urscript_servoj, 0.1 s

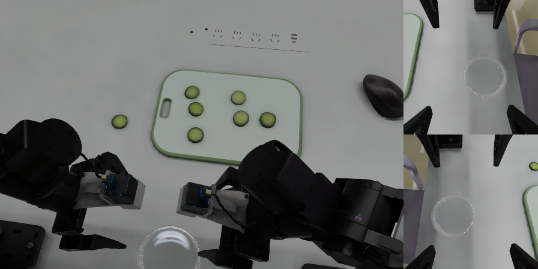R joints 69 50 29 -28 -13 -16, 57 -65 118, 2 68 -74, 100 -1 1, 90. L joints -69 49 29 -29 14 15, 52 67 117, 0 -68 -73, -100 0 0, 90. Camera -98 -79 723, 44 7 -89, 14 -99 -1
servoj([1.2094, 0.8709, 0.5108, -0.4958, -0.2258, -0.2784]) # right
rq_move(12) # right
servoj([-1.2047, 0.8621, 0.5061, -0.5015, 0.2477, 0.2663]) # left
rq_move(12) # left

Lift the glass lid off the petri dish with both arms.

servoj([1.4199, 0.8786, 0.3280, -0.1935, -0.0743, -0.0902]) # right
rq_move(13) # right
servoj([-1.4172, 0.8613, 0.3218, -0.2100, 0.0909, 0.0754]) # left
